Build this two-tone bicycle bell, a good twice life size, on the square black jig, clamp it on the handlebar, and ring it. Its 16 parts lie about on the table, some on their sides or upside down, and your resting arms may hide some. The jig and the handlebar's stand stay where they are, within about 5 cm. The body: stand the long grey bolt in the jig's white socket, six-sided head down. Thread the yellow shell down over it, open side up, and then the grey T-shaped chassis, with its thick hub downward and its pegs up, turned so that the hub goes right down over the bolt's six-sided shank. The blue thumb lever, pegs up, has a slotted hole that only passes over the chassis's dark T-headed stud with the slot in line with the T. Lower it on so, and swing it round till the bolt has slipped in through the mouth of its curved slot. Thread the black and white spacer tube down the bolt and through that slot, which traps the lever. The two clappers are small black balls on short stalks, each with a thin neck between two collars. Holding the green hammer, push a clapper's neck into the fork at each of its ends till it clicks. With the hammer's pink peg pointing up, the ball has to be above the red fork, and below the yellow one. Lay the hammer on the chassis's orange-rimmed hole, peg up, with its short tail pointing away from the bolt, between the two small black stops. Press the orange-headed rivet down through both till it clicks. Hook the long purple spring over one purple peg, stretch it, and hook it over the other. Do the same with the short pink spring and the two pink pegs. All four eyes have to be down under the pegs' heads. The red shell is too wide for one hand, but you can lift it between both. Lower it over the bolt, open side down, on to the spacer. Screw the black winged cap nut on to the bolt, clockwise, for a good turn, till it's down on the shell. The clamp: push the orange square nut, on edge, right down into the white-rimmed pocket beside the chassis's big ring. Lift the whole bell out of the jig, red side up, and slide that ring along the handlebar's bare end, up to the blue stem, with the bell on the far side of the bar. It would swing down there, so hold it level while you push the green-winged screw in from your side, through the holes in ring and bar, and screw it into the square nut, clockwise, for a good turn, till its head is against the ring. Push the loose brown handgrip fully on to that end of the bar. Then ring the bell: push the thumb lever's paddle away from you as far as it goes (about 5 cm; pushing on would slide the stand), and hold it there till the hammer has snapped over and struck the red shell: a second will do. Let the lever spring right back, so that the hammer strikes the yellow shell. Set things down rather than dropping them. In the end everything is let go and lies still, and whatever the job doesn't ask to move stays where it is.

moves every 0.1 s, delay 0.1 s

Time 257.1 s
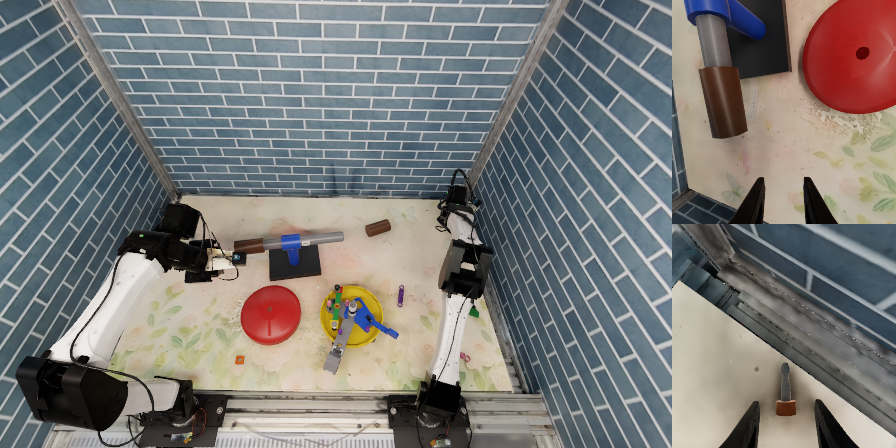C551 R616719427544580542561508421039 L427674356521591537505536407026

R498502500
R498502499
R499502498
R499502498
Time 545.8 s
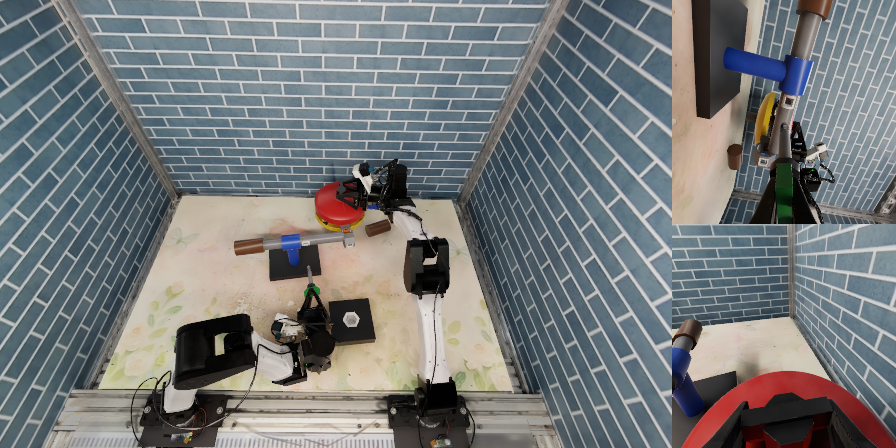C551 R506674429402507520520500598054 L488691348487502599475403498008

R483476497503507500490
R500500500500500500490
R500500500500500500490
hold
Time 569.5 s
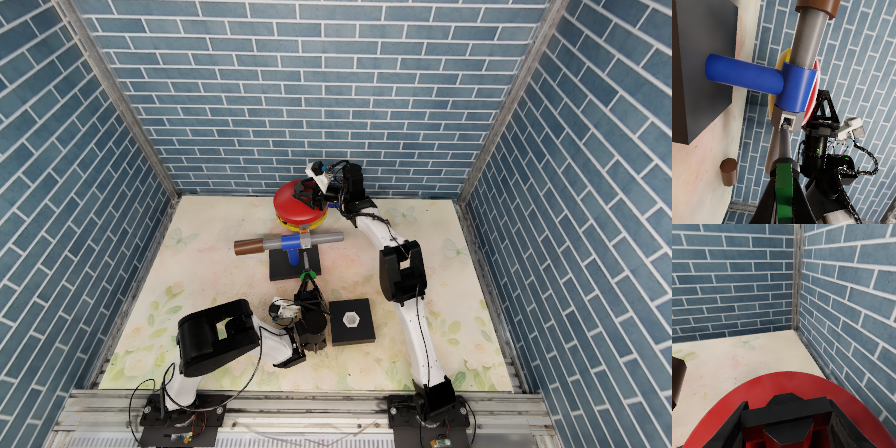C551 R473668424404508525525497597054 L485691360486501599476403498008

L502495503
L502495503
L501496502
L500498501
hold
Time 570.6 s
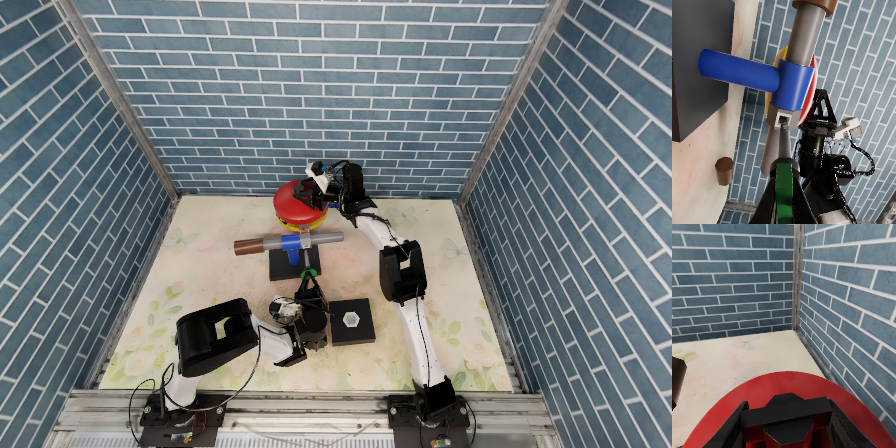C551 R473668424404508525525497597054 L486689360486501599474403497008

L497503497
L495505501
L496505503
L496505505
L495505506
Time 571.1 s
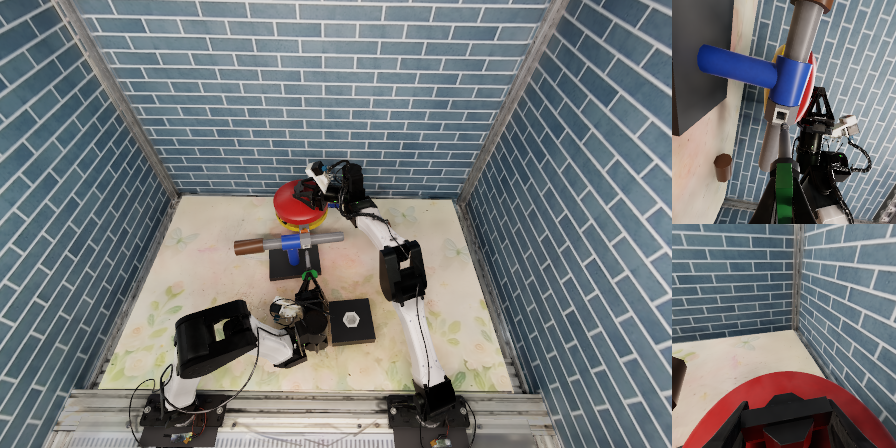C551 R473668424404508525525497597054 L486689360486501599474404497008

L497505504
L500505502
L501505500
L501505500
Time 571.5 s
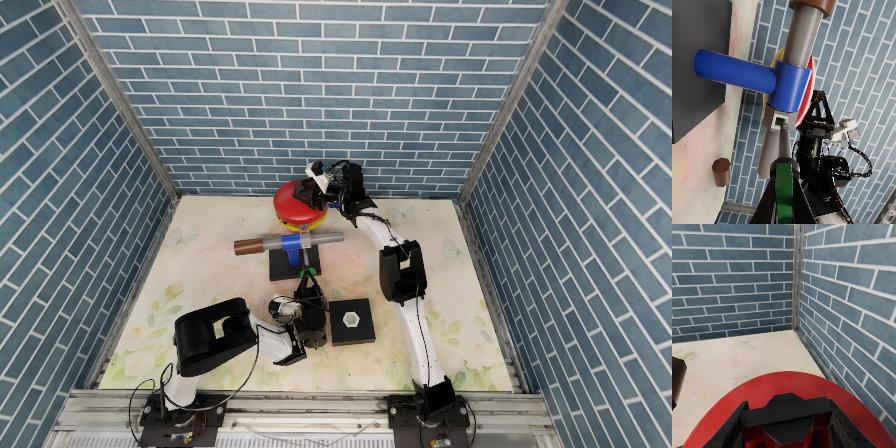C551 R473668424404508525525497597054 L485689361486501599474404497008

L500505500
L500505500
L500504500
L500504500
L500504500
L500504500
L500504499
L500504500
L500504500
L500504500
L500502500
L500501499
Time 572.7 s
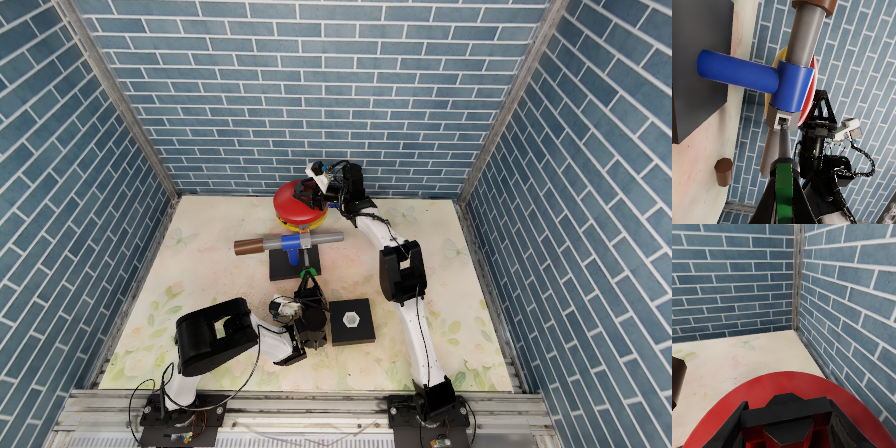C551 R473668424404508525525497597054 L485689361486501599475403497008

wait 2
L499500501
L499500502
L499500503
L499500504
L499500504
L500500504
L500501505
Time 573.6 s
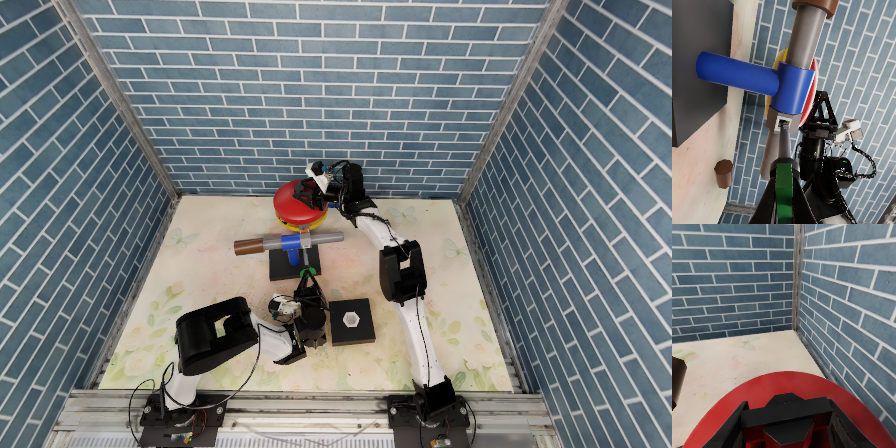C551 R473668424404508525525497597054 L485690362486501599475403497008

L500500505
L500500505
L501499505
L502499505
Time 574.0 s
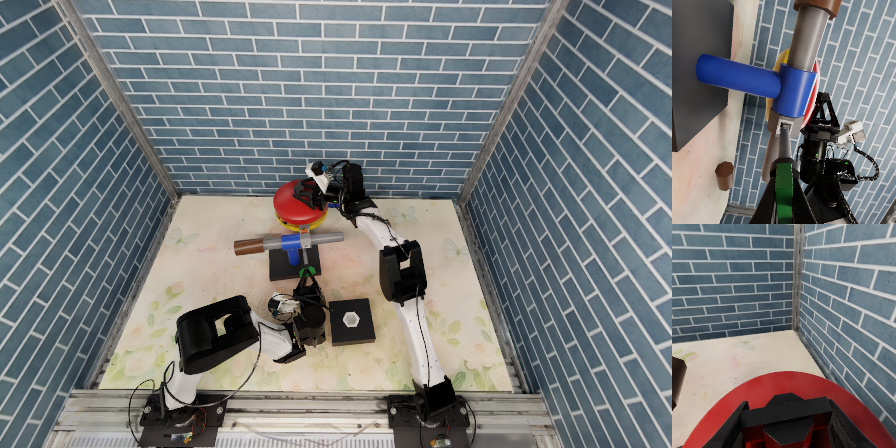C551 R473668424404508525525497597054 L484690363486501599475403498008

L502498505
L502497504
L501497503
L501497503
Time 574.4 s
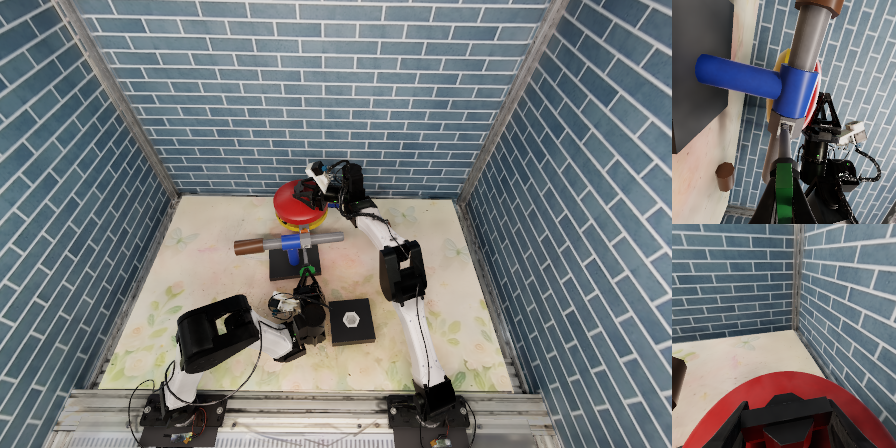C551 R473668424404508525525497597054 L484691364486501599476403498008

L501497503
L501497503
L501497502
L502497502
L501498502
L502497497
L503497492500501499492
L504498488
L504498484
L503497481
L502497479500500499492
L498497482
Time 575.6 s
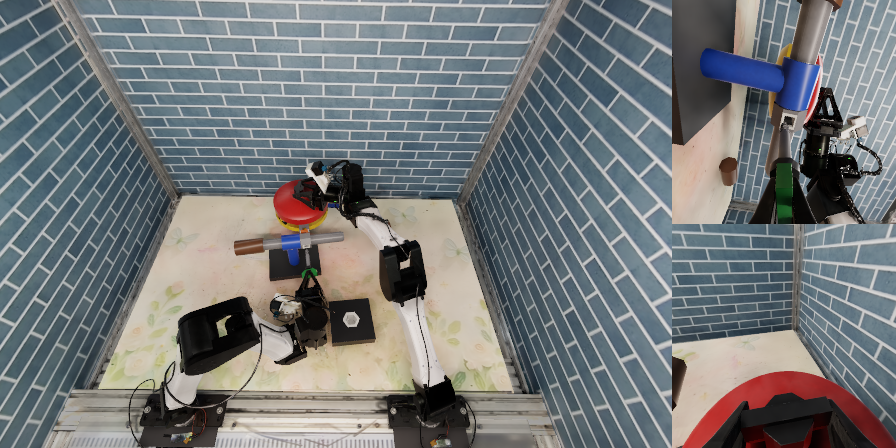C551 R473668424404508525525497597054 L487691361488502599476403499008

L494496490
L492495497
L492494499
L494494501
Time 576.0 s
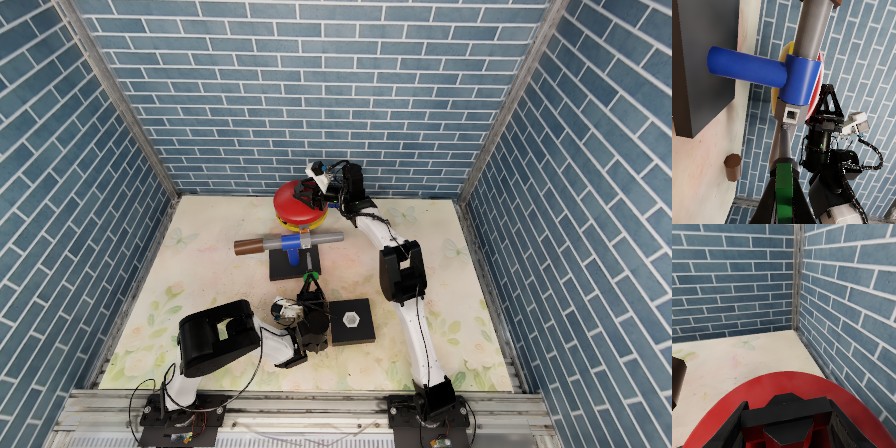C551 R473668424404508525525497597054 L487692360488502599478403499008

L493494503
L494494504
L496493501
L498493499
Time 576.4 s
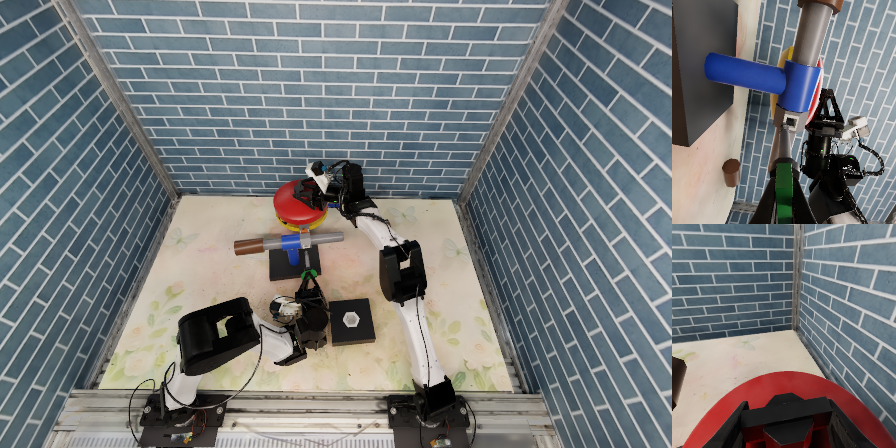C551 R473668424404508525525497597054 L485692362487502599478403499008

L499493497
L499493497
L499493497
L499493497
L499493497
L499494497
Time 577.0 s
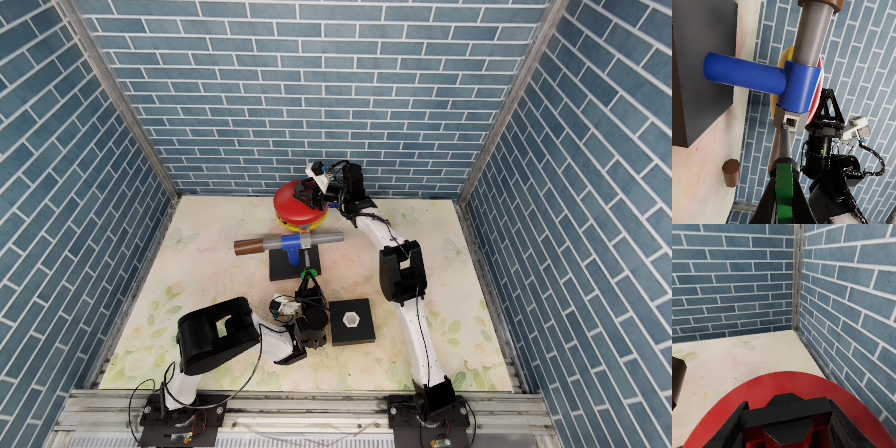C551 R473668424404508525525497597054 L485691362487502599477403499008

L499496497
L499499498
L498502499
L498502499
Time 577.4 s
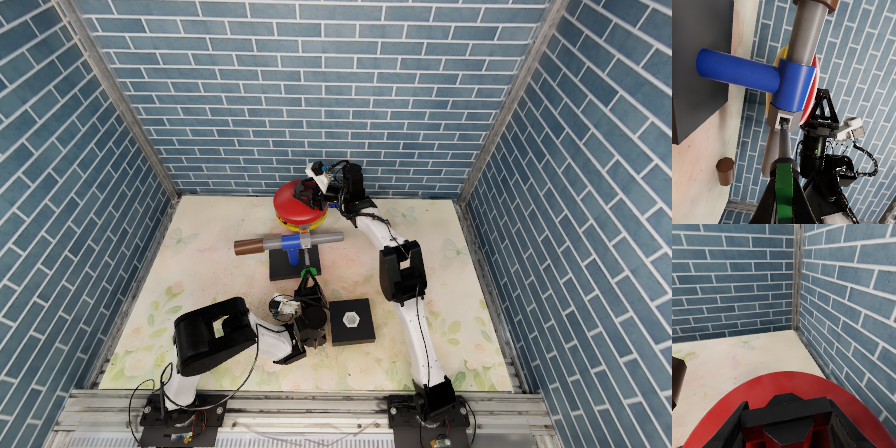C551 R473668424404508525525497597054 L485690362487502599475403498008

L498502499
L498502499
hold
hold
hold
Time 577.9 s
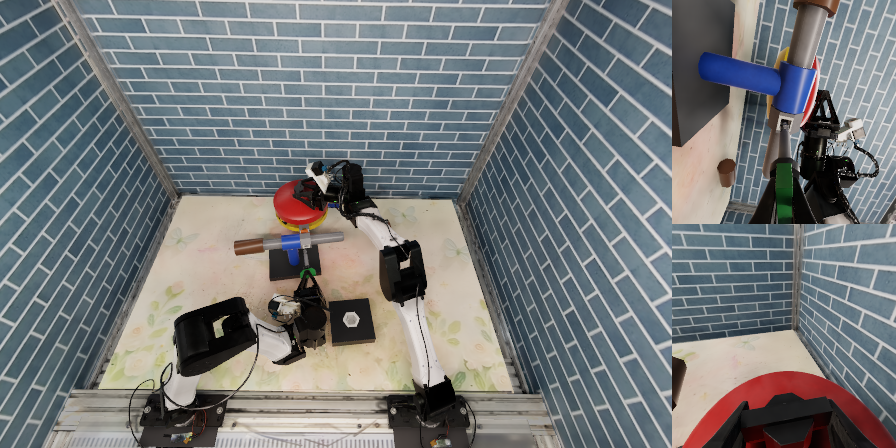C551 R473668424404508525525497597054 L485690362486502599476403499008

hold
L500500501
L500500502
L500500503
L501500504
L501500504
L502500505
L502499506
L501499507
L501499508
L502499508
L503499507
L504499505
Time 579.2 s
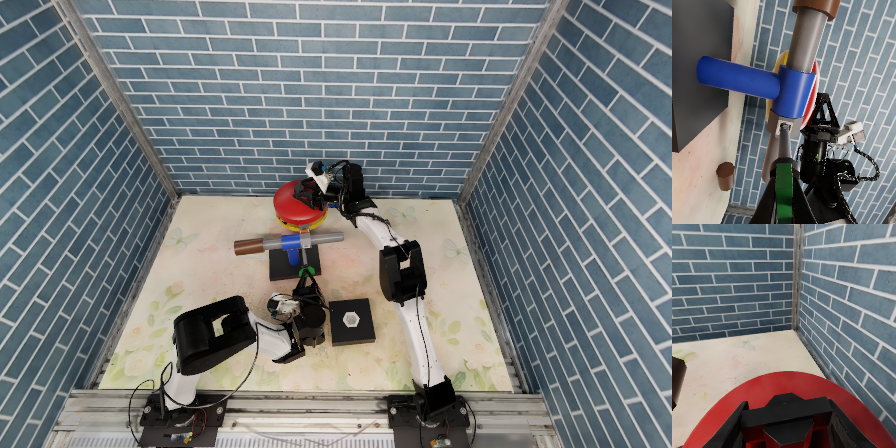C551 R473668424404508525525497597054 L484690363486502599476403498008

L505499505
L505499505
L504500504
L502502503
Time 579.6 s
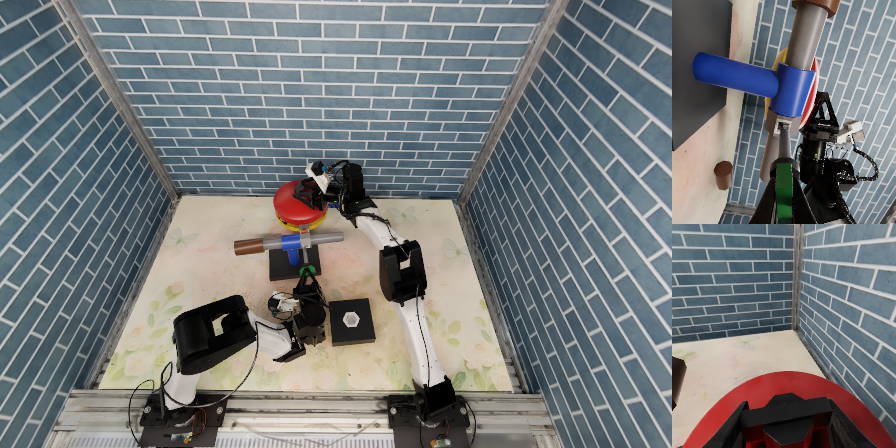C551 R473668424404508525525497597054 L484689363486502599475403498008

L501503501
L501503501
L501503500
L500503500
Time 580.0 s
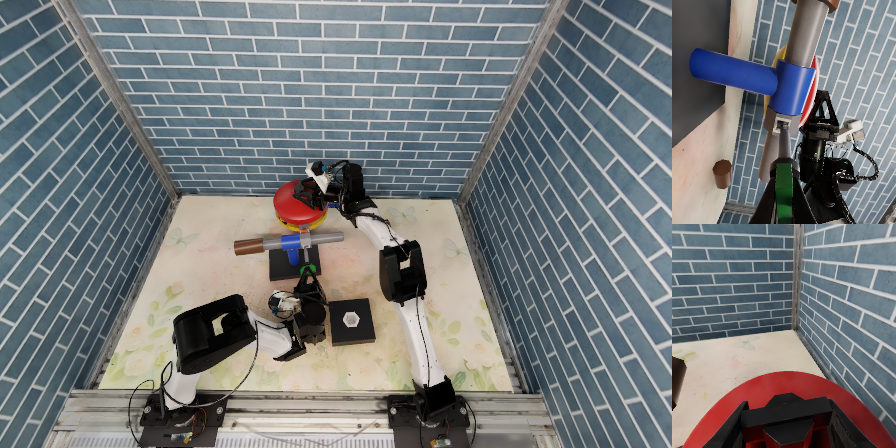C551 R473668424404508525525497597054 L485689364487502599474403498008

L500503500
L500503500
L500502500
hold
hold
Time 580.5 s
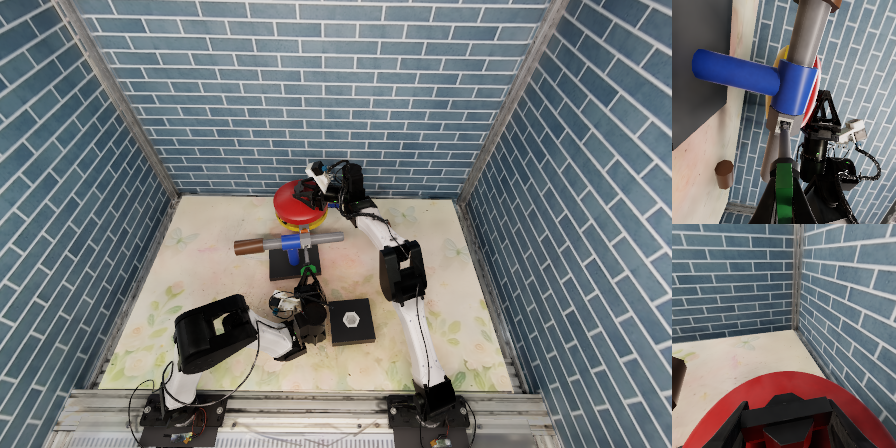C551 R473668424404508525525497597054 L485690364487502599475403499008

hold
L499500503
L498500506
L498500507
L499500508
L499500510
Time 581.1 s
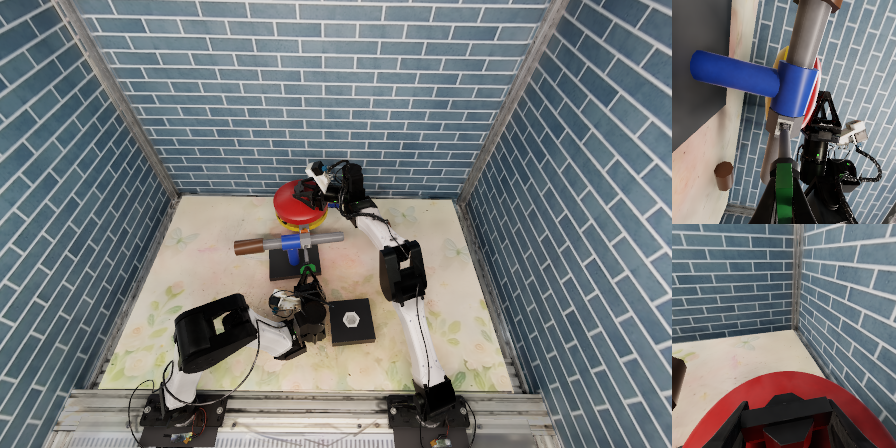C551 R473668424404508525525497597054 L485690365486502599475403498008

L498500512
L500500500
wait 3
L499500501
L498501502
L498501501
L499501501
hold
L499501501
L498501501
hold
hold
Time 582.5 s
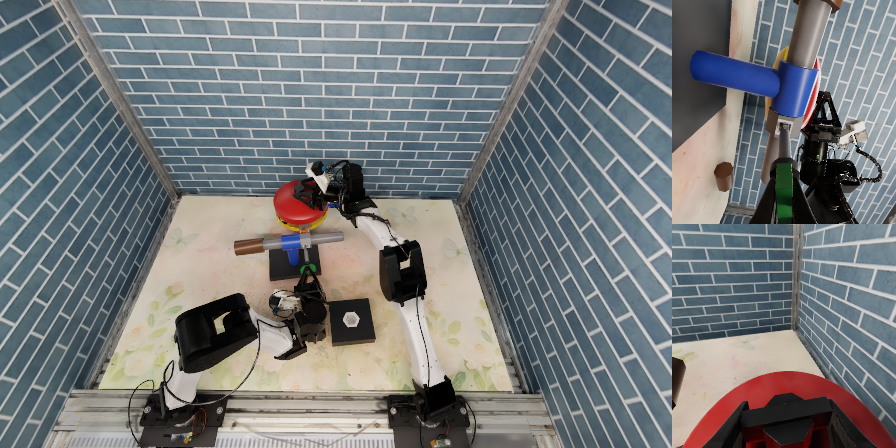C551 R473668424404508525525497597054 L485690365486502599475403498008

hold
hold
hold
hold
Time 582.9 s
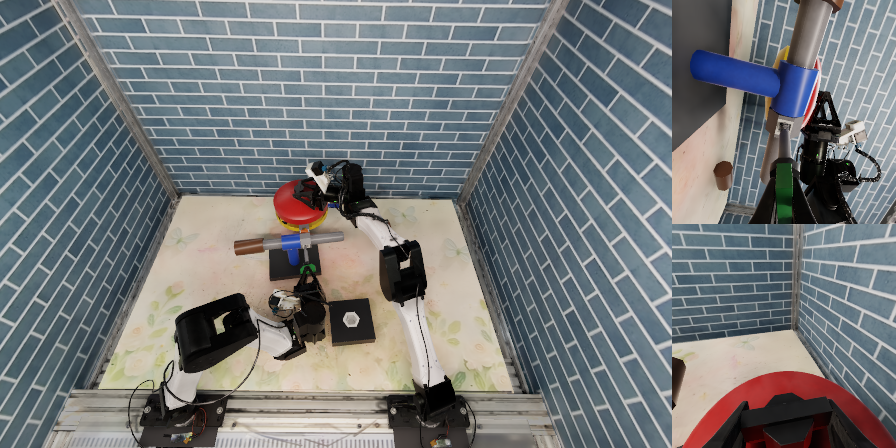C551 R473668424404508525525497597054 L485690365487502599475403498008

L500501496
L501500491
L502500486
L502499481
L503497478
L503497476
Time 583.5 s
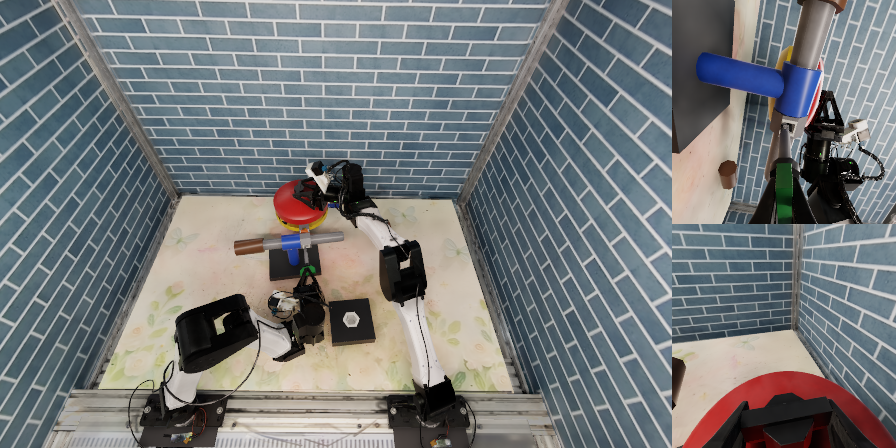C551 R473668424404508525525497597054 L484691364488502599477403500009

L502493481501497497492
L499492489502497497492
L497492496502496496492
L498491498502497496492
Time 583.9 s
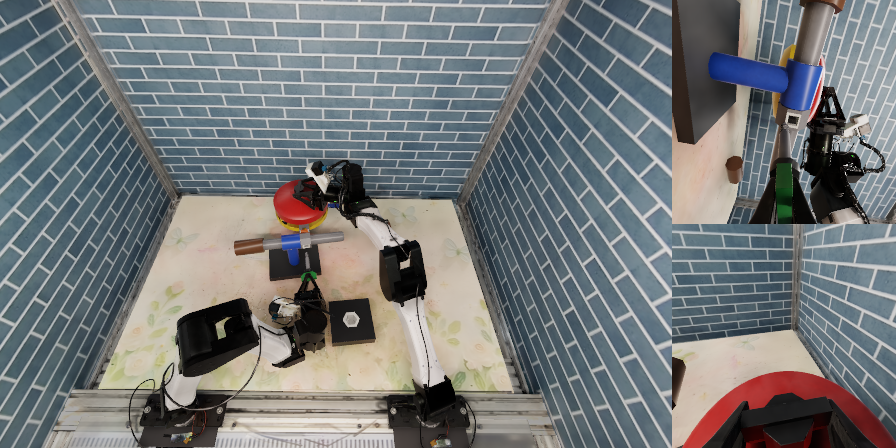C551 R473668424404508525525497597054 L485692360489502599478403500009

L499492500501498497492
L499492502501498497492
L499492503501498497492
L501492500502498496492
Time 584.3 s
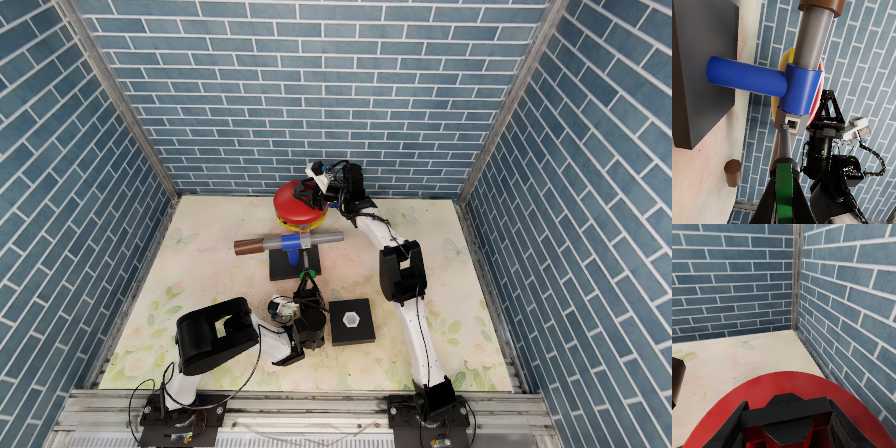C551 R473668424404508525525497597054 L484692362487503599478402500008

L503491498502499496492
L505491496502499496492
L505491496502499496492
L504491496502499496492
L504491496502499496492
L504492496502499497492
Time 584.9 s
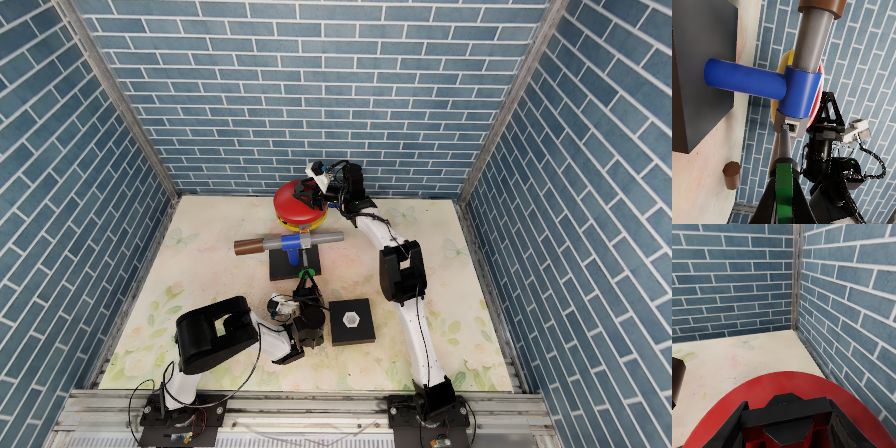C551 R473668424404508525525497597054 L484692362487502599478403500008

L502494497501499497492
L501496497
L501498498
L500498499
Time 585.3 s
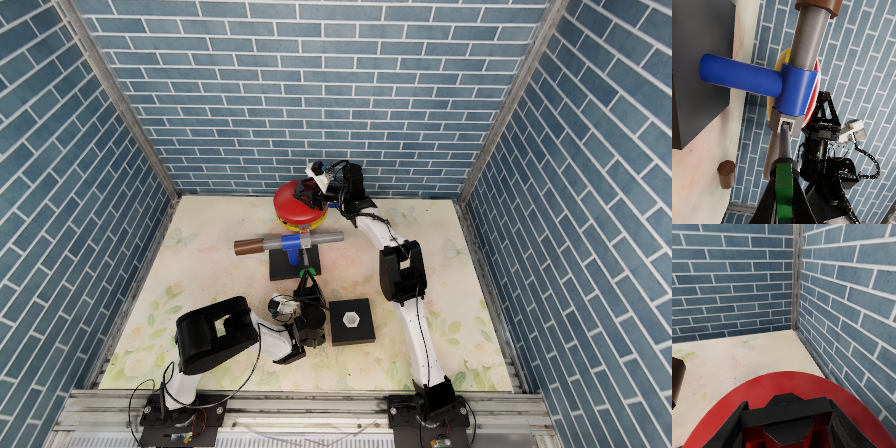C551 R473668424404508525525497597054 L484691362486502599476403498008

hold
hold
L500498500
L500498500
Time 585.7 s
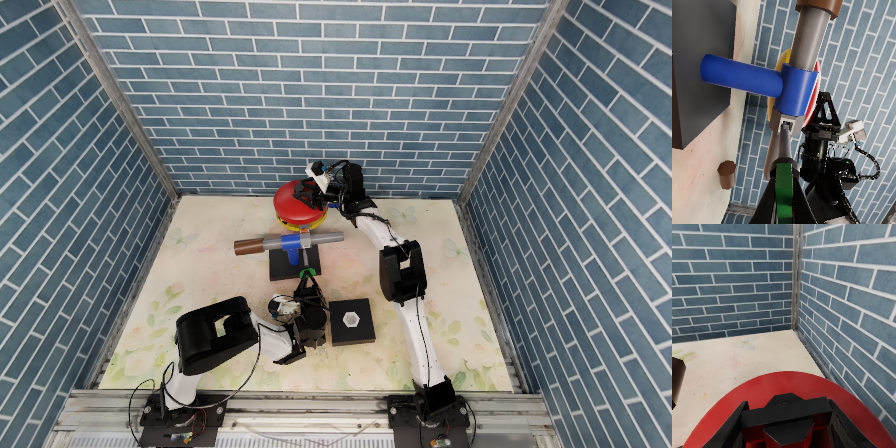C551 R473668424404508525525497597054 L484691362486502599475403498008

hold
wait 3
L502500495
L503499490
L504499486
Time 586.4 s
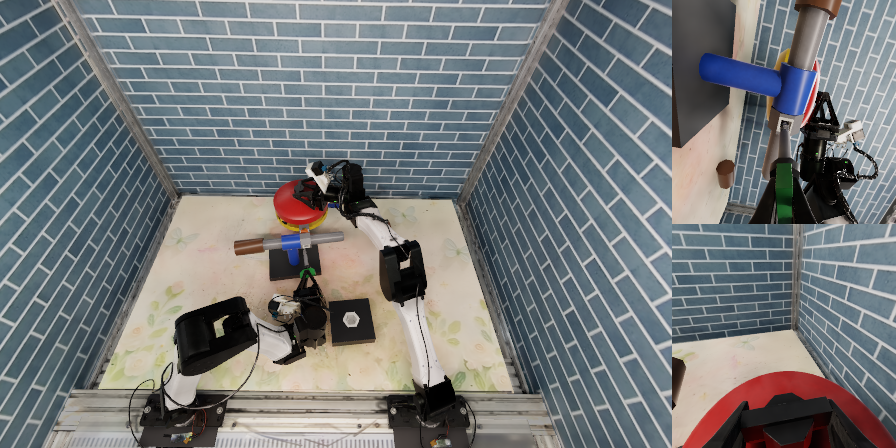C551 R473668424404508525525497597054 L485690361486502599475403498008

L503499486
L499501490
L496503498
L495503504
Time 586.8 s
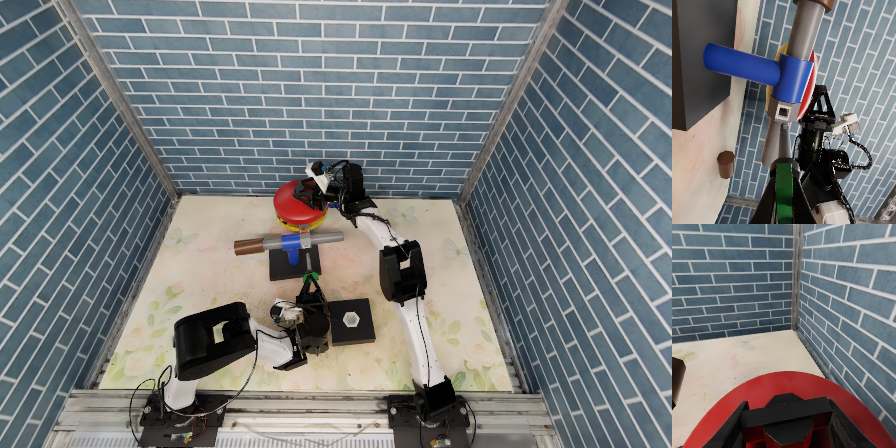C551 R473668424404508525525497597054 L487689357487501599474404498008

L495503507
L496503508
L496503511
L496503511
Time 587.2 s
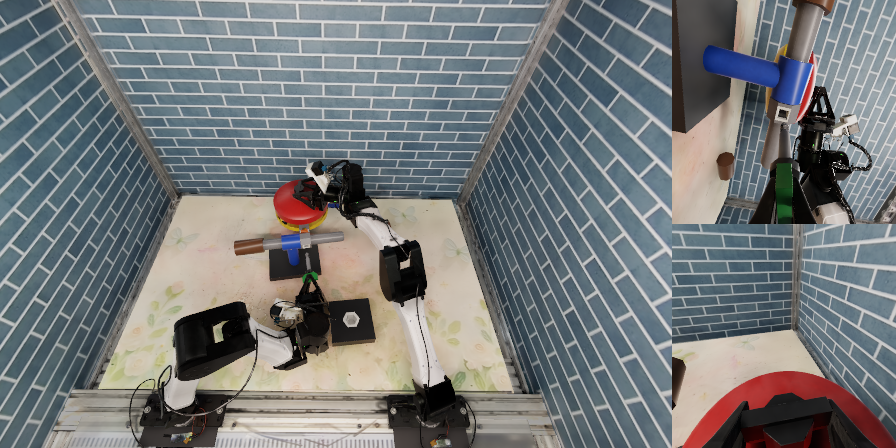C551 R473668424404508525525497597054 L486689358486501599474404498008

L498503508
L500504506
L501504504
L500504504
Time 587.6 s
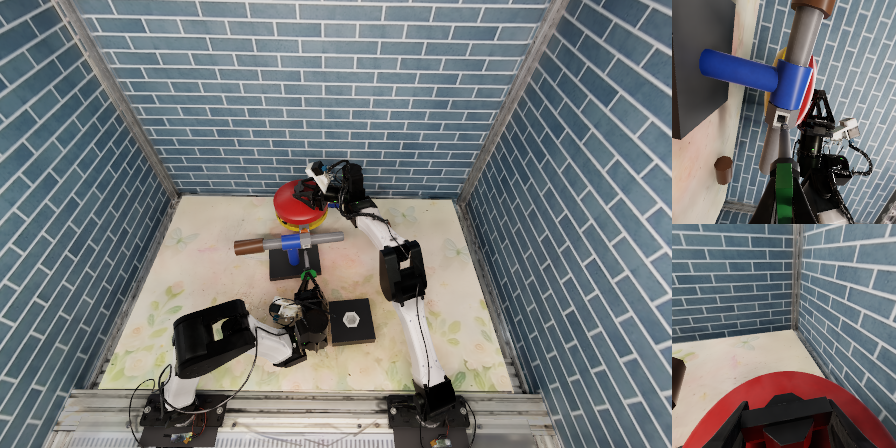C551 R473668424404508525525497597054 L485689360486501599474404498008

L500504504
L500504504
L500504503
L500504502
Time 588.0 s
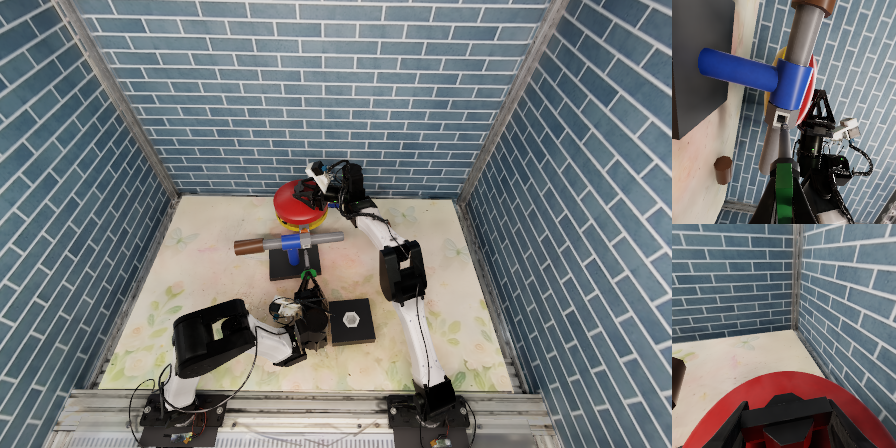C551 R473668424404508525525497597054 L485689360486501599473404498008

L501504501
L500504501
L500504500
L500504500
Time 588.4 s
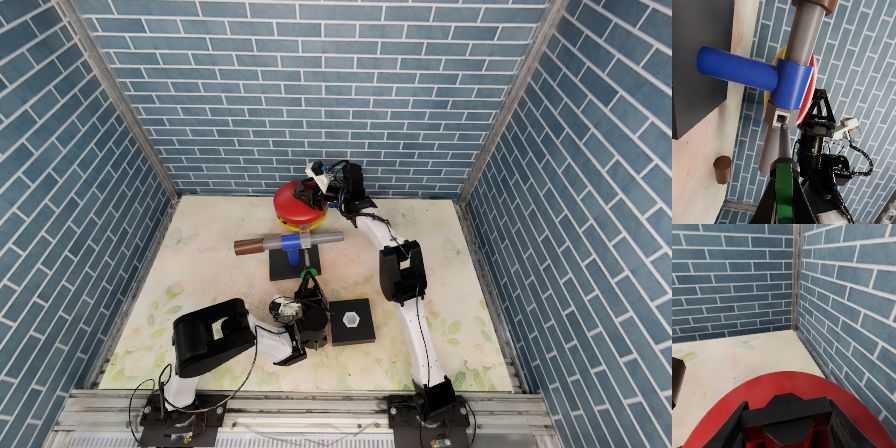C551 R473668424404508525525497597054 L486689361486501599473404498008

L500503500
L500502500
hold
hold
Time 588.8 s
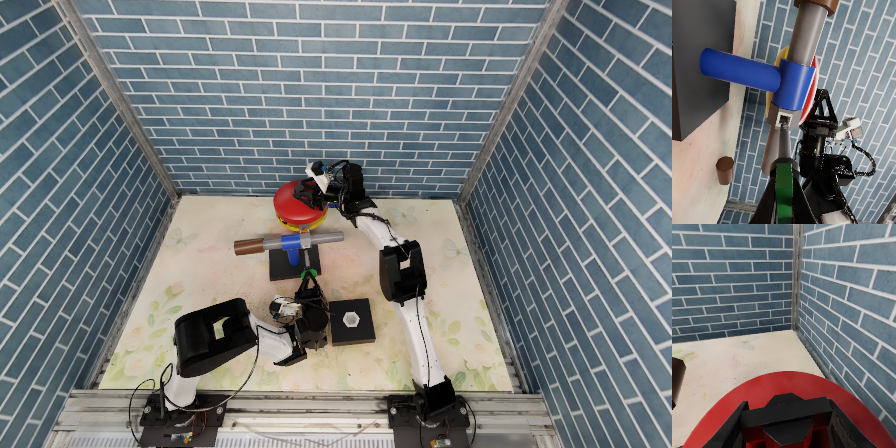C551 R473668424404508525525497597054 L486690361486502599474403498008

L500501496
L500501493
L500501489501500501492
L500501487
L498502492
L496502497
L495502501
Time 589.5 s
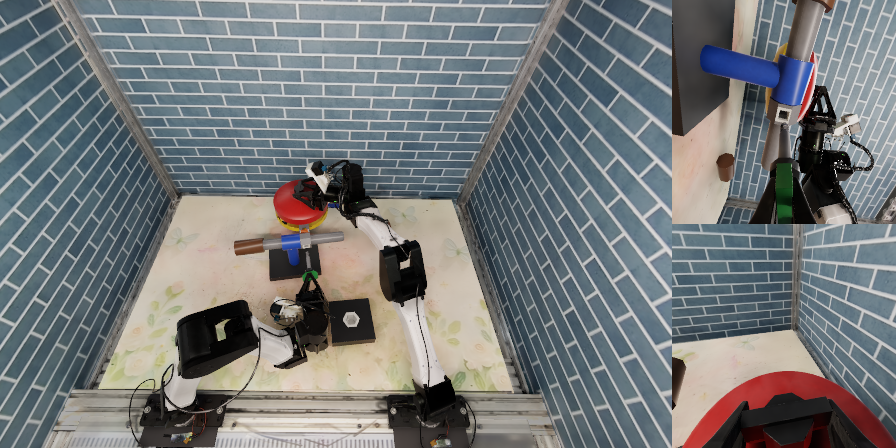C551 R473668424404508525525497597054 L487689359487501599475403497008

L496503503
L495503506
L495502507
L497501504
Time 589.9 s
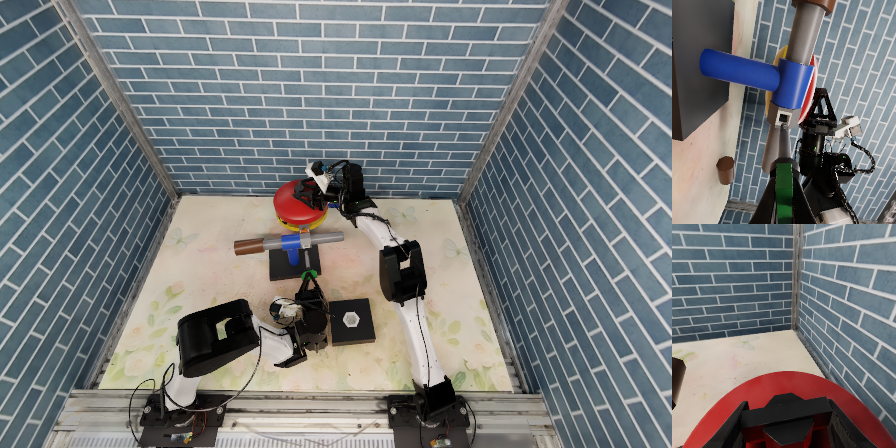C551 R473668424404508525525497597054 L485690360486501599475403497008

hold
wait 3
L501500501
L502500503
L502501504
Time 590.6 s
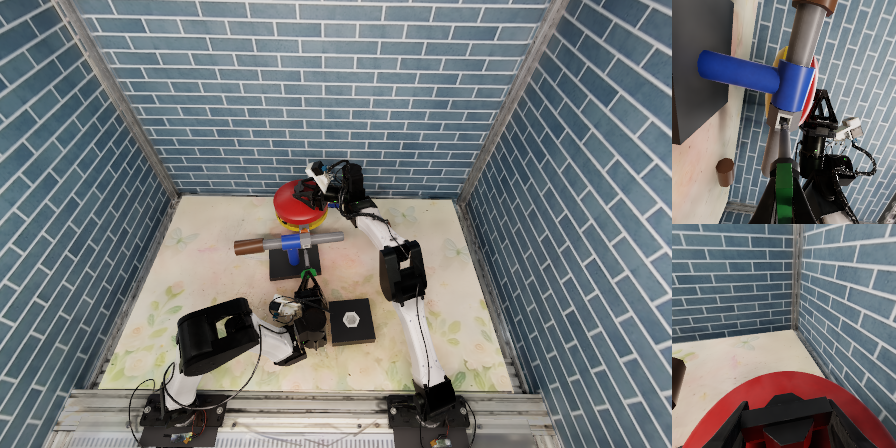C551 R473668424404508525525497597054 L485690361486501599475403497008

L503500506
L502499507
L501498507
L501499505
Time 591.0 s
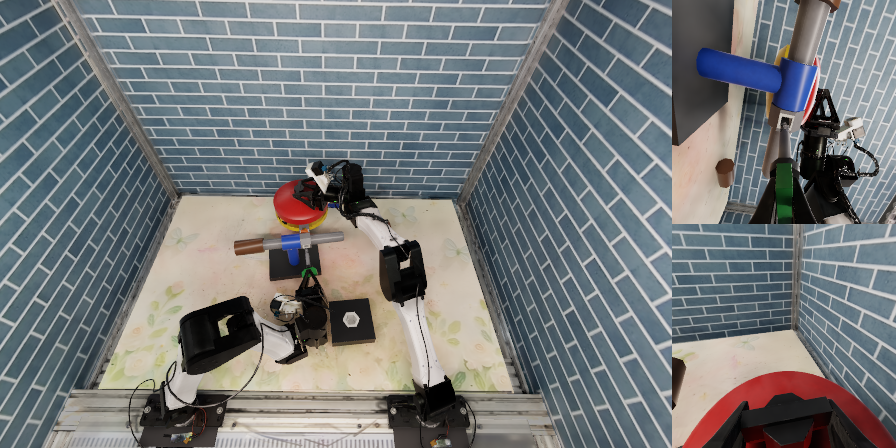C551 R473668424404508525525497597054 L486690363486501599475403497008

L501500503
L502500501
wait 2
L501499503
L500500504
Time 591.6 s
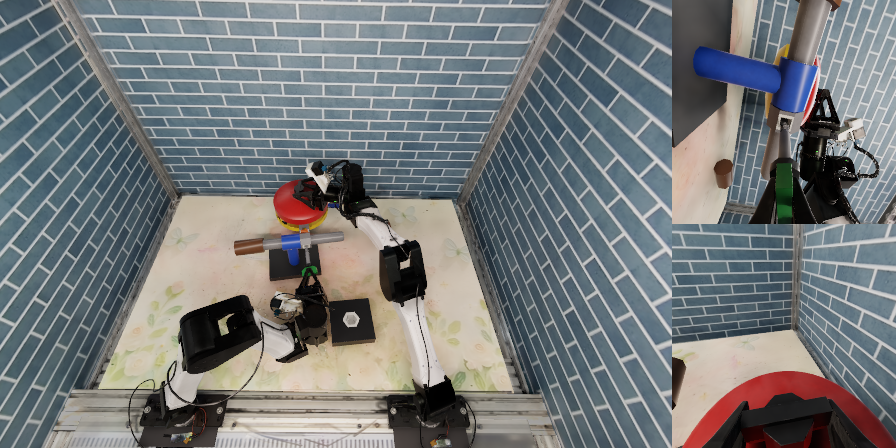C551 R473668424404508525525497597054 L486690364486501599475403497008

L499500505
L498501506
L499501506
L500501506
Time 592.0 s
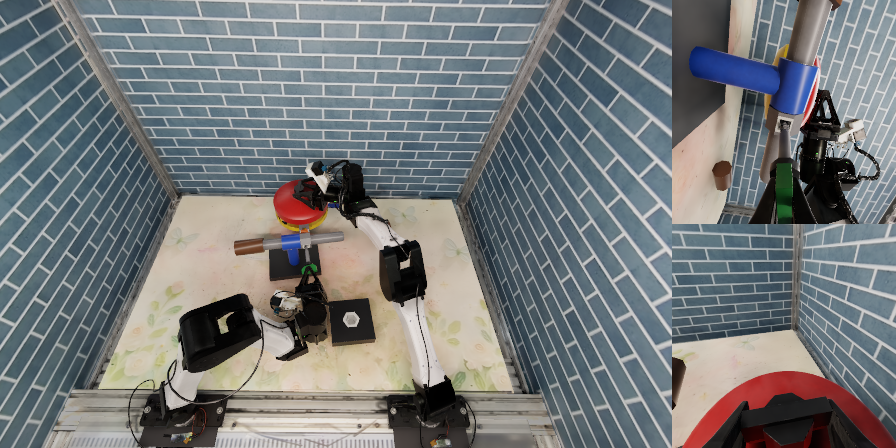C551 R473668424404508525525497597054 L485690365486501599475403497008

L500500505
L500500505
L499500506
L499500507
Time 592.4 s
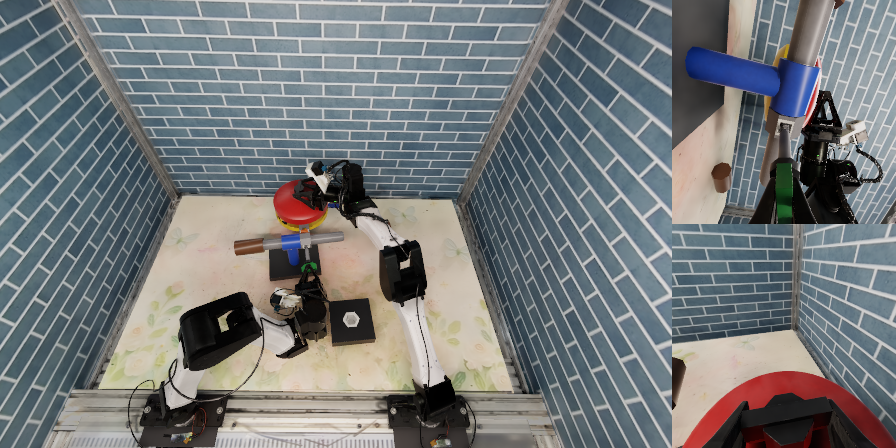C551 R473668424404508525525497597054 L485690367486501599475403497008

L499500508
L499500509
L499501508
L499501508
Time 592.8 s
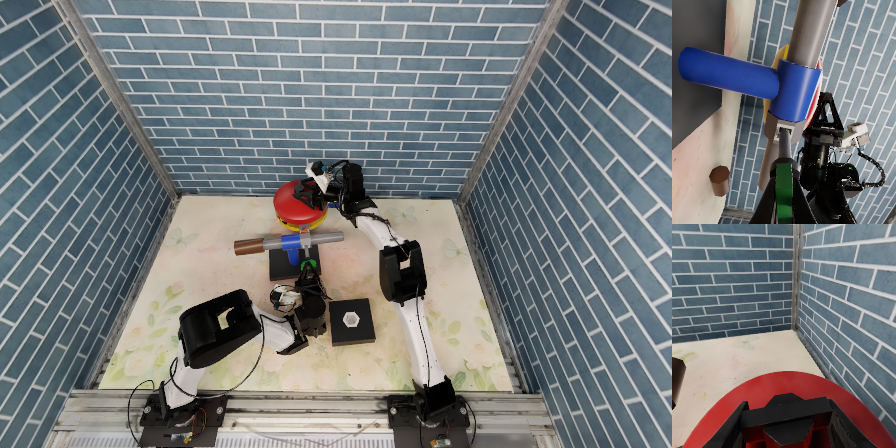C551 R473668424404508525525497597054 L485690369486501599475403497008

L500501508
L500500507
L499500508
L499500509
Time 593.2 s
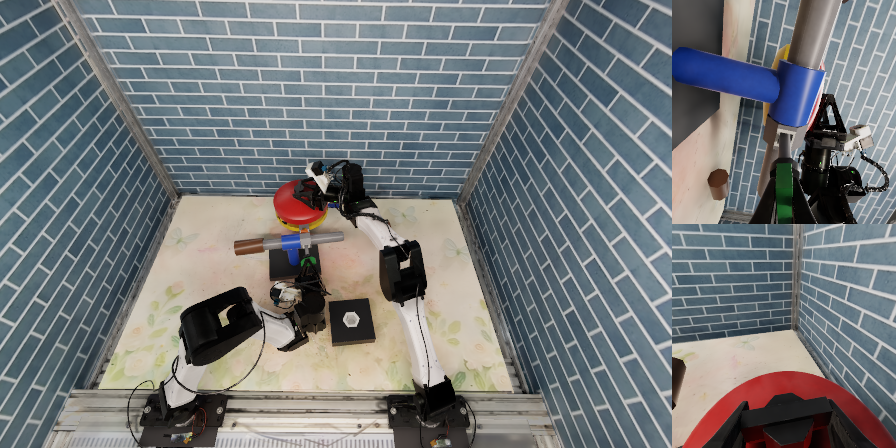C551 R473668424404508525525497597054 L484690372486501599475403497008

L499500508
L499500508
L499500508
L500500508
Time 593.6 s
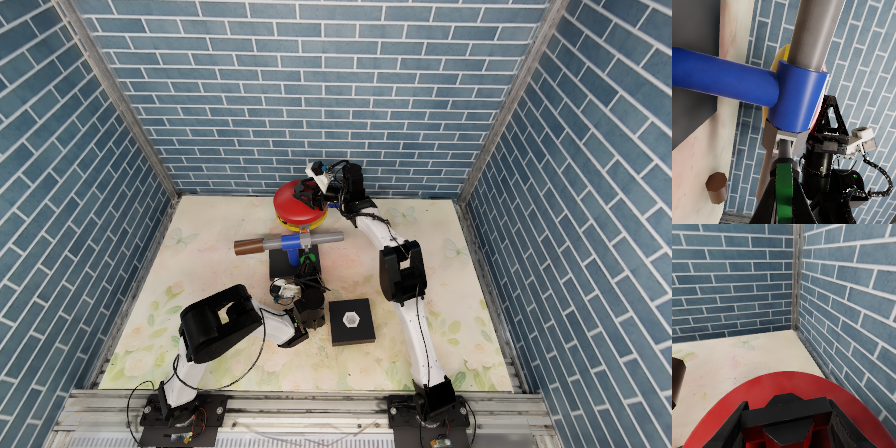C551 R473668424404508525525497597054 L484690374486501599475403497008

L499500508
L499500508
L500500508
L499500510
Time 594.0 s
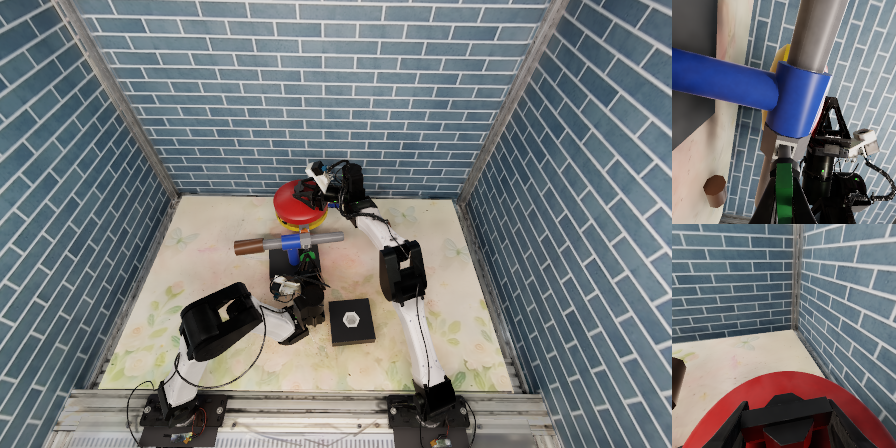C551 R473668424404508525525497597054 L484690376486501599475403497008

L500500500
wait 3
L499500500497500520492
L499501501494500539492
L499501501491500555492
L498501502490500563492
L498501502490500567492
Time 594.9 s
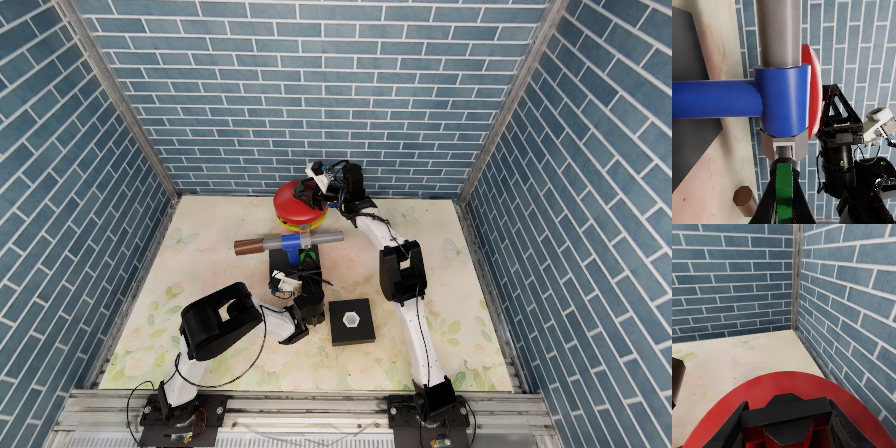C551 R473668424404508525525497597054 L483690376486501599510400503008

L498501502490500569492
L498501501489499569492
L497501501489499570492
L497500501489499570492
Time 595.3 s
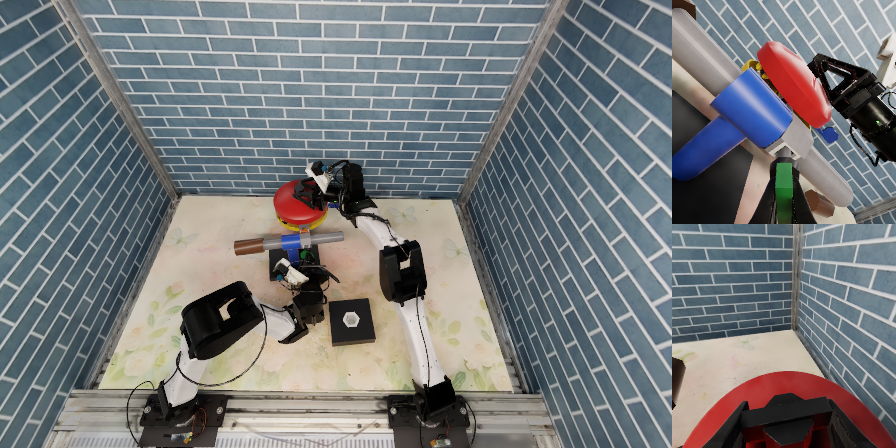C551 R473668424404508525525497597054 L482691377486501599574434512008

L497500502489499571492
L497500502489500571492
L497500502489500570492
L497499503489500570492
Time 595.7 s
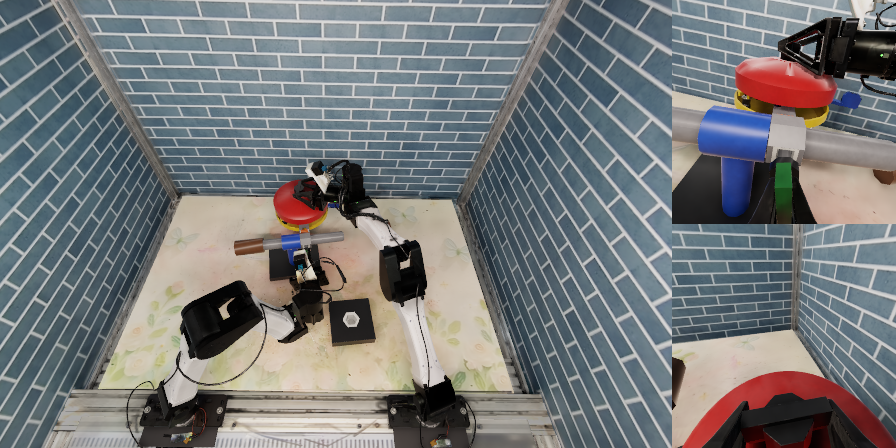C551 R473668424404508525525497597054 L481691377485501599598488515008

L497499503489500571492
L497499504489500571492
L496499505489500572492
L497498505489500572492
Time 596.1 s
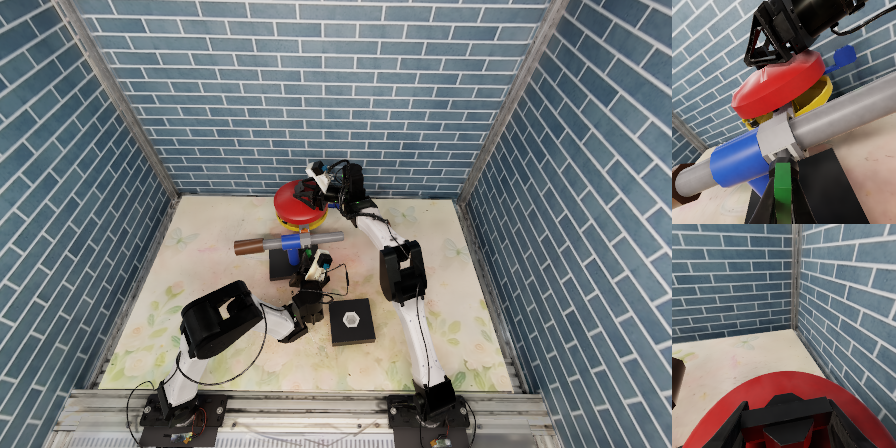C551 R473668424404508526526497597054 L480690377484501599584553513008

L497498506489500572492
L497498507488500572492
L497497507488501572492
L498497508488501572492
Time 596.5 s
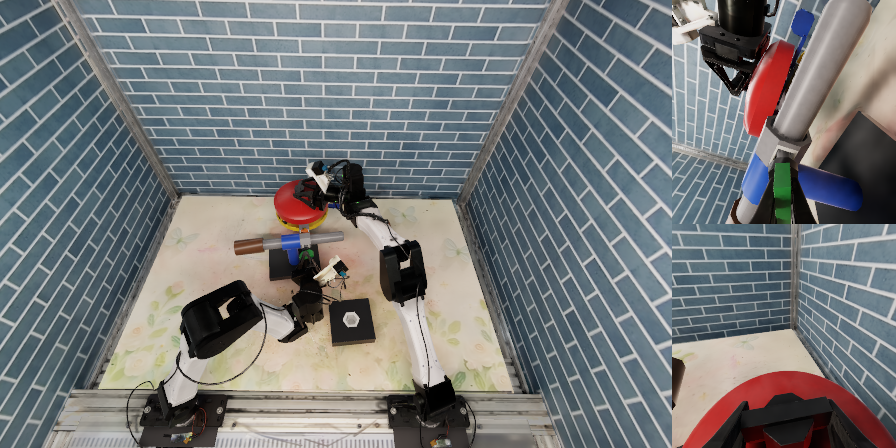C551 R473668424404508526526497597054 L480688377484500599531595505008

L498497508488501572492
L498497508491501552492
L498498508494501533492
R499499499 L498498509497501517492
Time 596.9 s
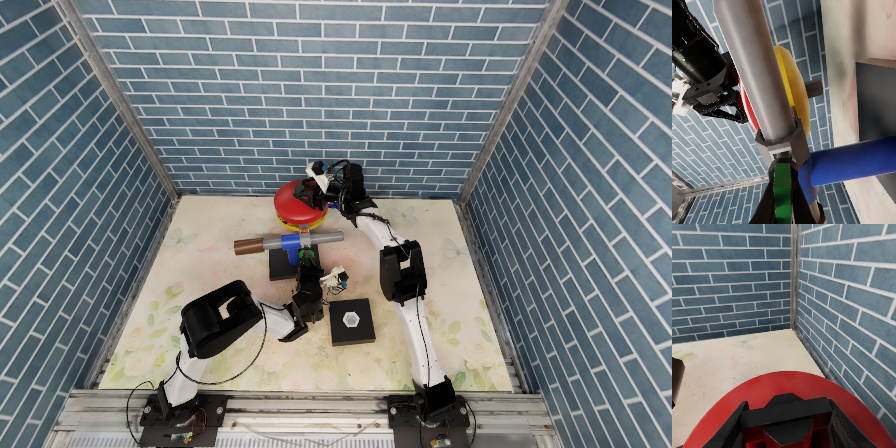C551 R473668424404509526526498597054 L481688378484499599469595495008

R499499499 L498498509498501509492
L500500500500500500492
L500500500500500500492
hold
